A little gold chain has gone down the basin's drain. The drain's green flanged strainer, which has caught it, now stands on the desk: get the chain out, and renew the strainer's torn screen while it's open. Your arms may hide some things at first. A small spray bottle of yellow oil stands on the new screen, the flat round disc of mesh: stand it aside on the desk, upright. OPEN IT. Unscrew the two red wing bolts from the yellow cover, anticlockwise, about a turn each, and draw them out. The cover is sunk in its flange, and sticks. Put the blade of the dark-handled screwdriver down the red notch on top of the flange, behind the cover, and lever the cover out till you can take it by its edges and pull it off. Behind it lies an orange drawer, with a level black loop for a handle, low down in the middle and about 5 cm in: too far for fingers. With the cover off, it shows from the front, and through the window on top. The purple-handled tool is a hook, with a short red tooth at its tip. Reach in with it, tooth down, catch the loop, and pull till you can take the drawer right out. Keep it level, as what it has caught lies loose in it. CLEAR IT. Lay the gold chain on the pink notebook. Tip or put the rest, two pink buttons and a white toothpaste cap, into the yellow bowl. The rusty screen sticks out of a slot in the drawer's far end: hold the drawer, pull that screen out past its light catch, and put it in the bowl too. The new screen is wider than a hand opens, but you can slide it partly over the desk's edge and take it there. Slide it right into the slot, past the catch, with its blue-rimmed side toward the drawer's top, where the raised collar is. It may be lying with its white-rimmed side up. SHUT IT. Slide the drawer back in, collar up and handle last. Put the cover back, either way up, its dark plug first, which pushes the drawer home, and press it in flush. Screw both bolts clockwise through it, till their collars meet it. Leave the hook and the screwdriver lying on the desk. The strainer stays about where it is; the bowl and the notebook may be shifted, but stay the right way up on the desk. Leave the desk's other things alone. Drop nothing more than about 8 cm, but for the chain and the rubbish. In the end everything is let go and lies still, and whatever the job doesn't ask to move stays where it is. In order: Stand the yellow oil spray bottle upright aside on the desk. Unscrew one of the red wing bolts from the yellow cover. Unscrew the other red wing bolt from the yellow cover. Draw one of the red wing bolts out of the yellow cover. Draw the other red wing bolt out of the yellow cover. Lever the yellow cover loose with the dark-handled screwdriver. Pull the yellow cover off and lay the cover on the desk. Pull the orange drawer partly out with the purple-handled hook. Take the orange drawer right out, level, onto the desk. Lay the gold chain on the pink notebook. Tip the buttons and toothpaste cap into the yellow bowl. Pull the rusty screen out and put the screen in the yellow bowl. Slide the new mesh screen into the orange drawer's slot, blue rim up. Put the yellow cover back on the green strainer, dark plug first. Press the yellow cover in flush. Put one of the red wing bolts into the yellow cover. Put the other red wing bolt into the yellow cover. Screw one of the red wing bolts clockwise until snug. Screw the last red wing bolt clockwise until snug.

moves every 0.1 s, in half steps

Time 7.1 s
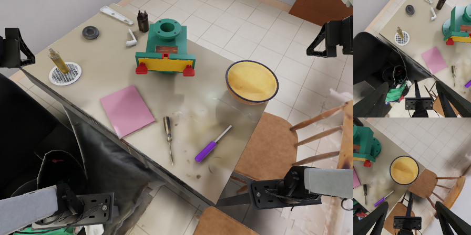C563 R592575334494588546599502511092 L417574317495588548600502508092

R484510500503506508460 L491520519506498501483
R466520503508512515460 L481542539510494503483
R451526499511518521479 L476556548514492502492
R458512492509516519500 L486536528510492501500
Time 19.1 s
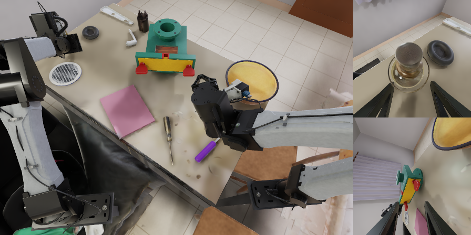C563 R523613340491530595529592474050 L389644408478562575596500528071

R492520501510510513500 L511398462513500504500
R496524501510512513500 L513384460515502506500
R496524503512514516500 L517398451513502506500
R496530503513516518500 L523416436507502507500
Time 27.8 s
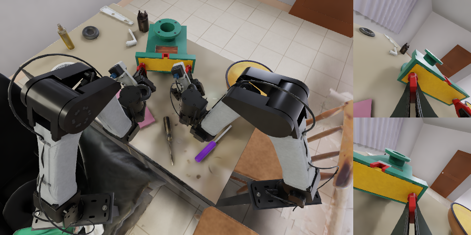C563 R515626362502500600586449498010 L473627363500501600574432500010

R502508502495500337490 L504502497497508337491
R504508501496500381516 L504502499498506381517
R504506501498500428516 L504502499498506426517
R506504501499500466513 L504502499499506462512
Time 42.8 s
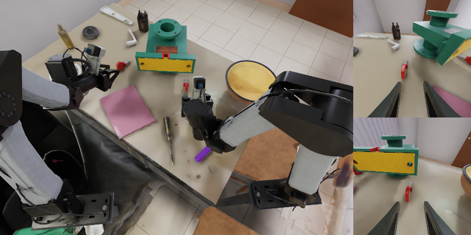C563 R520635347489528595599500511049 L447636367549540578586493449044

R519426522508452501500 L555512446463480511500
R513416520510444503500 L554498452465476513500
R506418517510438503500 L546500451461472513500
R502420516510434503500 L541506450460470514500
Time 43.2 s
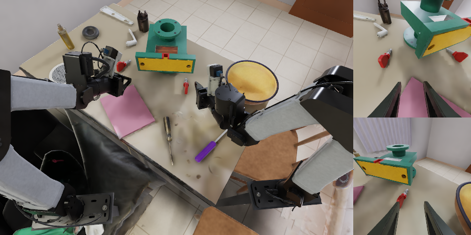C563 R528626352469526592595501532049 L459635356542560568589488456044

R499424522510432503500 L542502452461468513500
R498432527510430503500 L541492462465466513500
R486446512510444503500 L523482491483472508500
R479442525513442504500 L523478493483472508500
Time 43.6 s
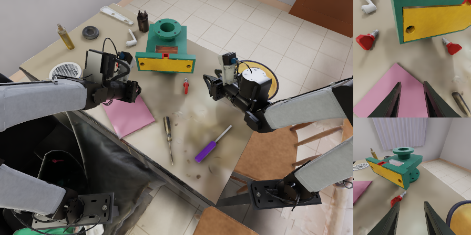C563 R533623357448528581584502554049 L468635346531576557594486468045

R482434547515440506500 L531486477473472512500
R490436546515454506500 L528486484483478508500
R490454544513450504500 L533480489485476506500
R492466547508446503500 L533484477477474509500
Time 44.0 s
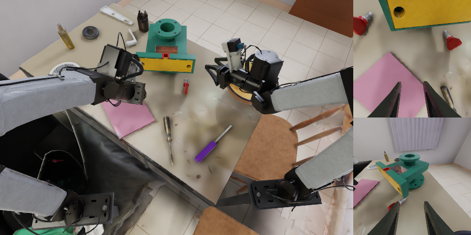C563 R534619367432525569572503570049 L473634339523586546597486478045

R498466547508456503500 L530486486483478508500
R491462519513468504500 L540488480481476507500
R481464497512476502500 L540500466469474512500
R486470498510484503500 L535506479475478510500
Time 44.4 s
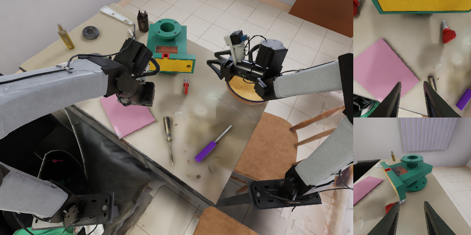C563 R534618370423524559561503579049 L481630332516592535598488487045

R493472505508490503500 L539510478475476510500
R495472509508494503500 L539512464467474513500
R497474510508496501500 L535512475475480512500
R499478508506498501500 L543510476475480510500
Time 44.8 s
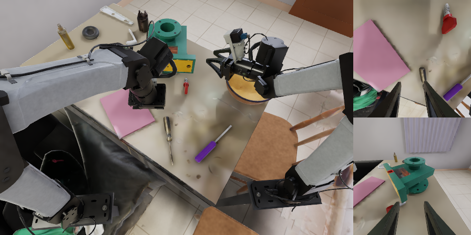C563 R533615370421522557559502581049 L486629325509597521600491498045

R501486506 L542510466469478512500
R500492502 L539514474475482510500
R500494502 L543518476477482507500
L539522474475482508500
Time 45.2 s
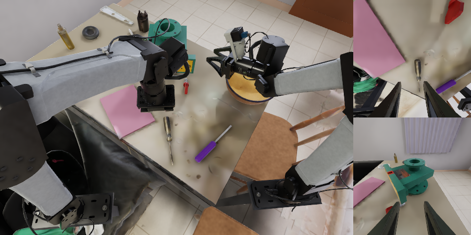C563 R533615371421521557558501581049 L492628320503600509600496507045

L541524474475484508500
R500496500 L532534483483488506500
L521542493491492505500
L512544498493494505500
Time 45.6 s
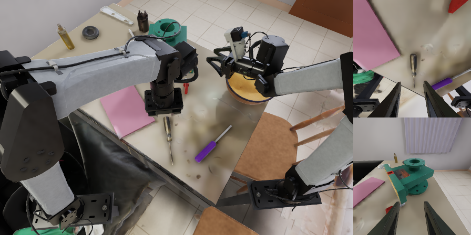C563 R533615371421521557558501581049 L496629317502600503599497512045

L506546499493498505500
L504550497493498507500
L499554494491500509500
L497558490489500510500
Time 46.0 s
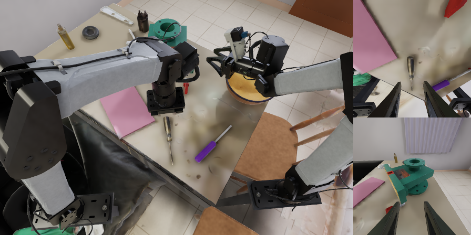C563 R533615371421521557558501581049 L498631318504600504599495513045

L494558489489500512500
L494550489489500510500
L494544489491500509500
L494542489491500509500
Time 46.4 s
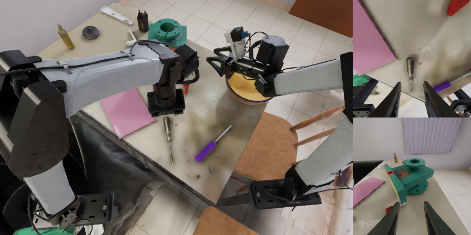C563 R533615371421521557558501581049 L498632318504600504599495513045

L492540489491500511500
L492540489491500511500
L494534489493500509500
L495520493495500505500
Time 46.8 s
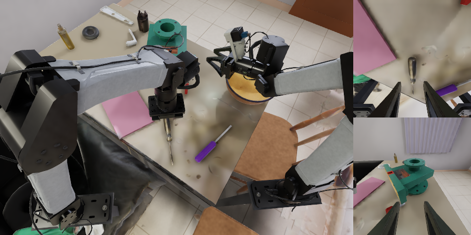C563 R533615371421521557558501581049 L497637317501600500599499514045

L498506498
hold
hold
hold
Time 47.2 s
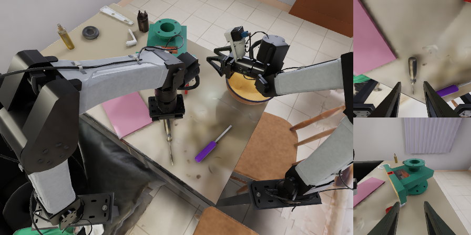C563 R533614371421521557558501581049 L497637317500600499599500514045

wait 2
L501520504
L503540504
L500556502498498502500
L496562499
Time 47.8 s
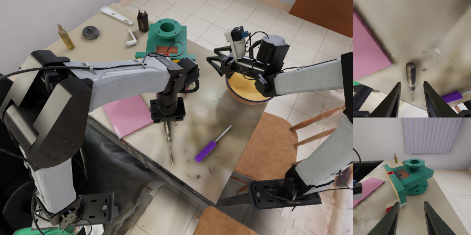C563 R533614371421521557558501581049 L498644318501600500599499514045

L496546499
L496532499
L496518501
L498512500
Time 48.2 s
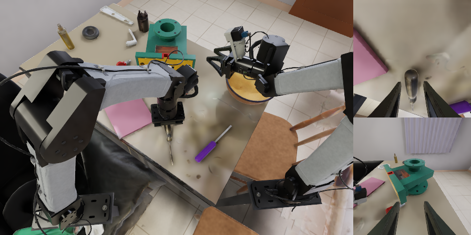C563 R533614371421521557558501581049 L498649317500600499599500514045

L496506501
L496504501
hold
hold
L498502500500498500460
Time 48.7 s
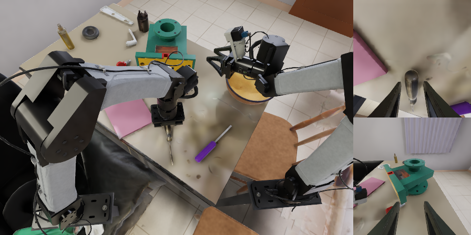C563 R533614371421521557558501581049 L498650317500600499599500514034

L498502500500498500460
L500502500500498500478
L500500500502498500478
L500500500502500500478
L499452506506500499490
L498402514512498498490
L500366532526500498490
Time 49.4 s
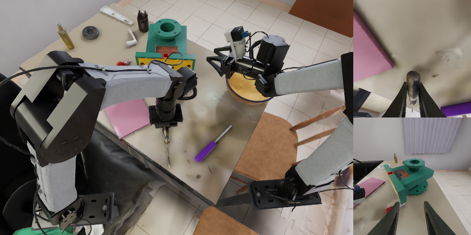C563 R533614371421521557558501581049 L495647315496600496599505515022

L515334563547502491490
L516364558543502490490
L507394552544504494490
L501420548542504500490
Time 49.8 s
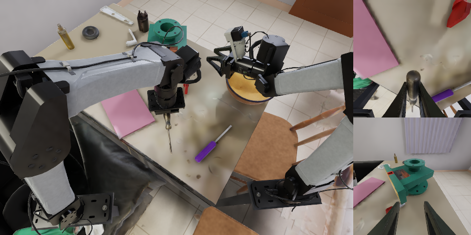C563 R533614371421521557558501581049 L497632323499599514599499515022

L498416555549506503490
L494406557553506503490
L492398558557508504490
L486398557555506506490
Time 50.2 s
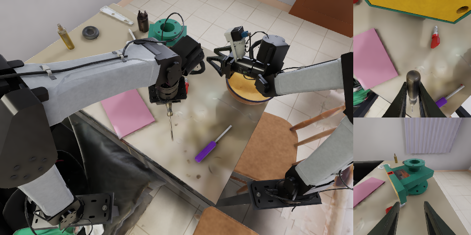C563 R533614371421521557558501581049 L498624332500593537599495513022

L483398555556506508490
L481398555556506510490
L481394553556506510490
L481392551556506512490
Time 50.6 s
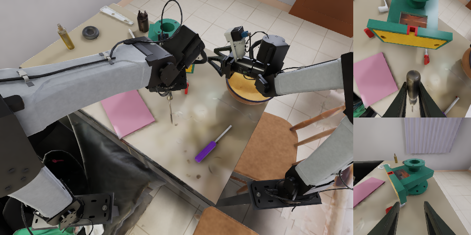C563 R533614371421521557558501581049 L498614342500580560599493510022

L479390549556506512490
L476390548556504512490
L474390546555504515490
L472390544555502515490
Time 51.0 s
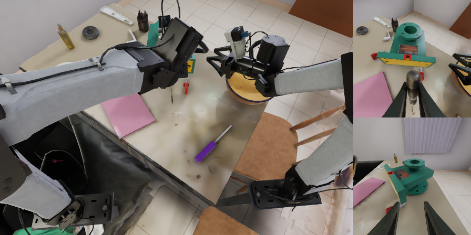C563 R533614371421521557558501581049 L499602351502560580600491504022

L472390542553502515490
L468392543551500517490
L464392543551498517490
L464392543551498517490
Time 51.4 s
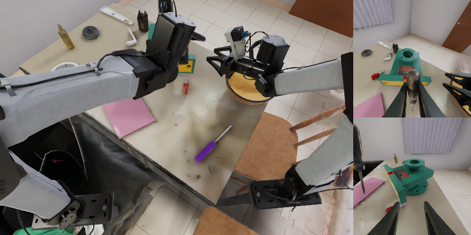C563 R533614371421521557558501581049 L499590360504535594600491499022

L465396539549498517490
L467398539549498517490
L473418536543498518490
L481442535535498521490
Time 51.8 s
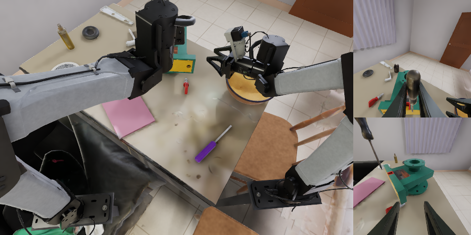C563 R533614371421521557558501581049 L495574367503505600600491498022

L491488525519500522490
L498516514505500520490
L503520506500502514490
L503508504503502508490
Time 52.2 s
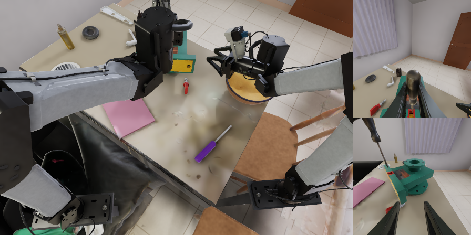C563 R533614371421521557558501581049 L495576369501501600600497499022

L503504504503502506490
L505506503503502506490
L505506503503502506490
L503502504
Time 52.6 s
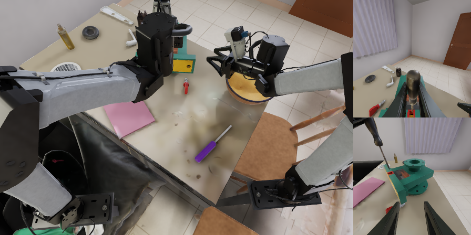C563 R533614371421521557558501581049 L495579370501501600600498499022

L502496502
L502490502
L502488502
L502488500
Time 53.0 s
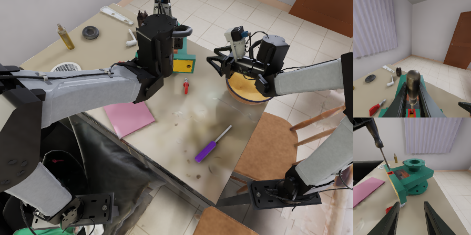C563 R533614371421521557558501581049 L495579370501501600600499499022

L502488502
L502488502
L500488502
L500488500
